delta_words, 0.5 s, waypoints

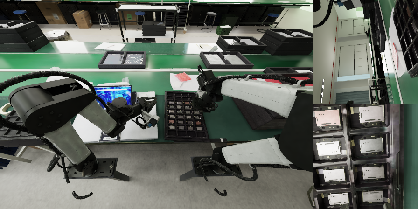R 238 490 346, 3 98 22, 99 0 -12, 33. L -5 426 358, 82 2 57, -8 99 7, 22. Camera 558, 1 79 62, 100 -1 0

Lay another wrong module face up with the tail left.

R right 2 down 8 near 5 tipnear 6 ccw 3 tipleft 2 close 1 L right 0 tipaway 1 ccw 1 open 1
